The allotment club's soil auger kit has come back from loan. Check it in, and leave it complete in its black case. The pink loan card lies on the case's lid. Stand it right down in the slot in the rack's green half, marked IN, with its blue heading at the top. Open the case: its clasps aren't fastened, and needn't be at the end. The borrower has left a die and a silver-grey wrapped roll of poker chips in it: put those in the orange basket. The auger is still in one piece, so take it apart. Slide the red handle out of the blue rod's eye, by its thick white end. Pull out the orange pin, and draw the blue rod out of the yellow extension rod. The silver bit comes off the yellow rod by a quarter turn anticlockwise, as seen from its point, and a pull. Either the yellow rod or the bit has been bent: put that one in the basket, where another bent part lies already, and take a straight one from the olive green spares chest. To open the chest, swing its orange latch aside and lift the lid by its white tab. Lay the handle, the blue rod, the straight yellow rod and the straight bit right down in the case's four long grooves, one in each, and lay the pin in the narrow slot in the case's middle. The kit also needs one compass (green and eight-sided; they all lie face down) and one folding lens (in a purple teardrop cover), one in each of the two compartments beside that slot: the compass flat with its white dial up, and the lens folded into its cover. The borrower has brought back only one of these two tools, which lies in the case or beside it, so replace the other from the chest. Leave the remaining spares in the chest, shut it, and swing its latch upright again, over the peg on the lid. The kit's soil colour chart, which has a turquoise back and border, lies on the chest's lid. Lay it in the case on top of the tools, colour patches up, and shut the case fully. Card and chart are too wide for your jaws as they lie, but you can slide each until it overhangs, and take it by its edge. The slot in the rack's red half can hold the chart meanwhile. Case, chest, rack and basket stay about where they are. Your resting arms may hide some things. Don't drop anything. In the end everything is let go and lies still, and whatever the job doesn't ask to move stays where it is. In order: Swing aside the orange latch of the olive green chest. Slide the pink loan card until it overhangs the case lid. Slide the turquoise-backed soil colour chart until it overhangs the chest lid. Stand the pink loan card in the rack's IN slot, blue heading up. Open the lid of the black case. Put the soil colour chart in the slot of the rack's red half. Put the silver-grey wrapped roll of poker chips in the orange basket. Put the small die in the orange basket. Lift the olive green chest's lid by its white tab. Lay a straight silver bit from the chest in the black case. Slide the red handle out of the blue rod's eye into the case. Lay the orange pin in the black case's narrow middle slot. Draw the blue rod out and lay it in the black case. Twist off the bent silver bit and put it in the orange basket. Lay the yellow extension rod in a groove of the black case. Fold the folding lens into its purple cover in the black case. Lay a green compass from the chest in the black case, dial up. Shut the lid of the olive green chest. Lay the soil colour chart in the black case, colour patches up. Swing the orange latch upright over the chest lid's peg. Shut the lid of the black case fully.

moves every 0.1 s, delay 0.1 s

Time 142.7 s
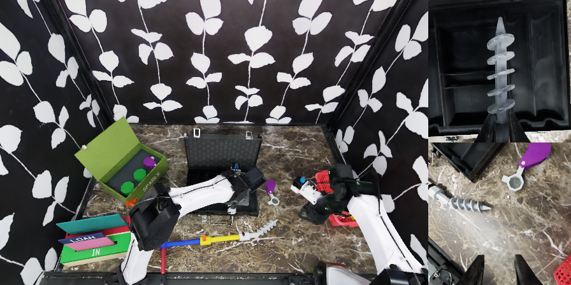C550 R575689331467593517574514566032 L517701352501592539600503492017

L532494521505494500490
L522493515505495500490
L520493513505496500490
L520492513506496500490
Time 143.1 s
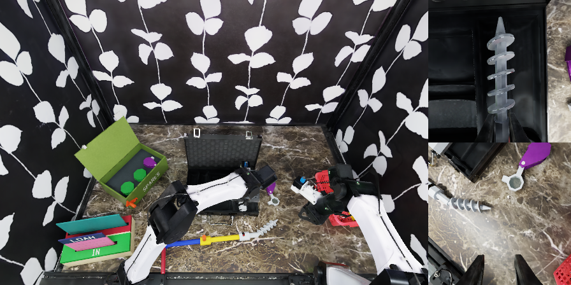C550 R575689331467593517574514566032 L527706356501592538600501494017

L525491517506496499490
L519497514506496499490
L508501509506497500490
L501501507506497500490
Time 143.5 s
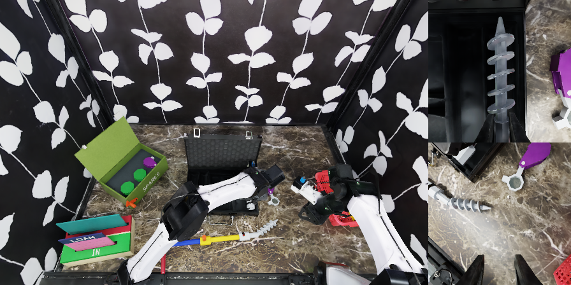C550 R575689331467593517574514566032 L535710359502592539600500496017

L501499508507497500490
L500499507506497500490
L498499506506498501490
L496498505506498501490
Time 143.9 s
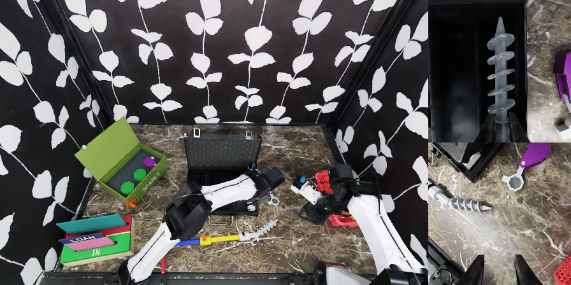C550 R575689331467593517574514566032 L536714360503592539600498496017

L496497505506498501490
L497496505505498502490
L497495503504498502490
L496494501503499502490
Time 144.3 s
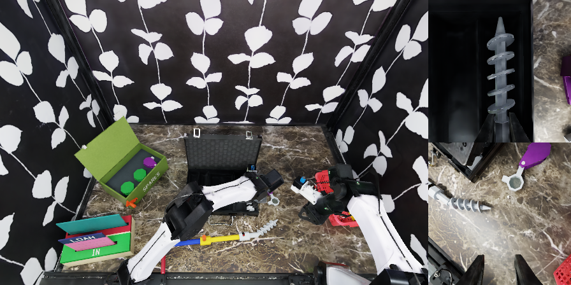C550 R575689331467593517574514566032 L536715360502591541600499497017

L496494501503499502490
L496494501503499502490
L496494501503499502490
L496494501503499502490
L496494501503499502490
L496494501503499502490
L497493501502499502490
L497494500
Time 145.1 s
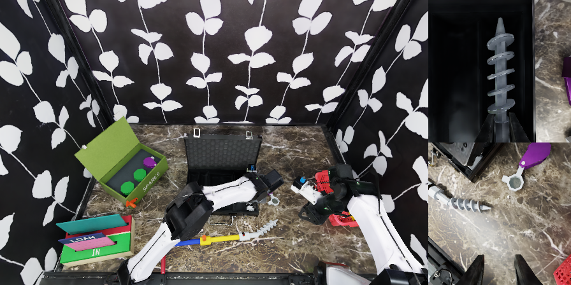C550 R575689331467593517574514566032 L536715360502591542600499497017

L497494501
L497494501
L497494502
L498494502
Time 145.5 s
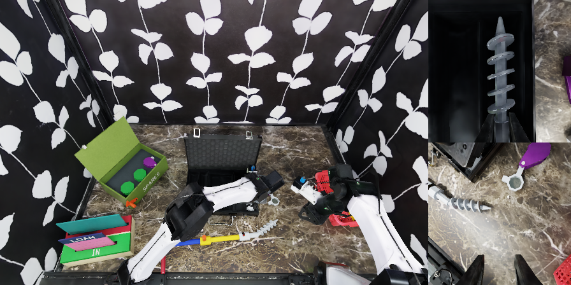C550 R575689331467593517574514566032 L536715360501590543600500497017

L499494502
L499494502
L500495502
L501496502
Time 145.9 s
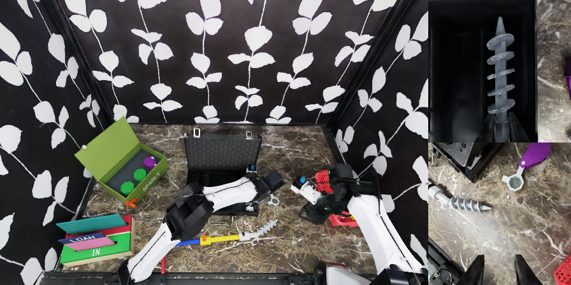C550 R575689331467593517574514566032 L535715360500590543600501498017

L501496502
L502496502
L502496502
L502496502
L501498501
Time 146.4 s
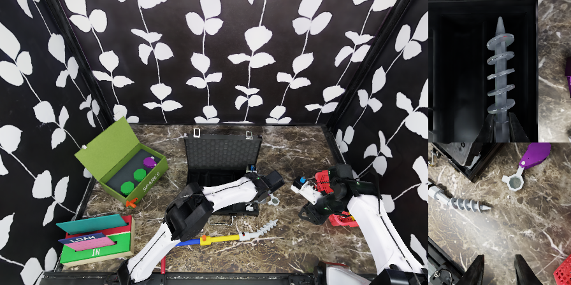C550 R575689331467593517574514566032 L535714360499590543600502498017

L501498501
L502498501
L502498500
L502498500
L502498500
L501498501
L501498501
L501498501
L502498500
L502498500501500499514
L501498500500500499507
L501499500500500499505
L498501499
